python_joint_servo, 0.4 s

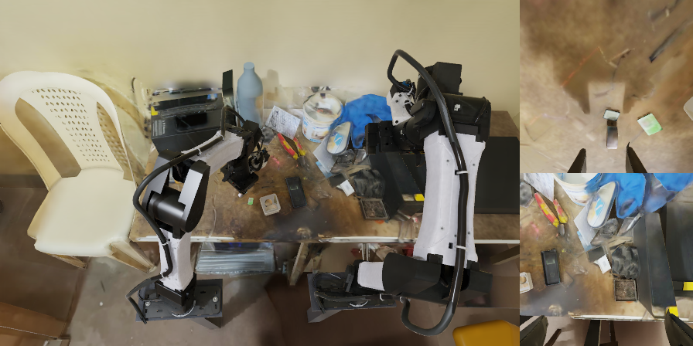R joints -14 77 99 -85 -5 -11, 269 -282 308, 47 -2 -88, -3 -100 1, 92. L joints -27 113 81 -60 0 20, 317 69 40, -1 1 -100, -73 -68 0, 28. Camera -127 27 845, 53 -2 -85, -5 -100 0
right.servo_j([-0.249, 1.339, 1.728, -1.485, -0.087, -0.197])
right.gripper.move(0.092)
left.servo_j([-0.478, 1.966, 1.408, -1.040, 0.004, 0.353])
left.gripper.move(0.028)

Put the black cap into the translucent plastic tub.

left.servo_j([-0.476, 2.005, 1.413, -1.044, 0.017, 0.364])
left.gripper.move(0.029)
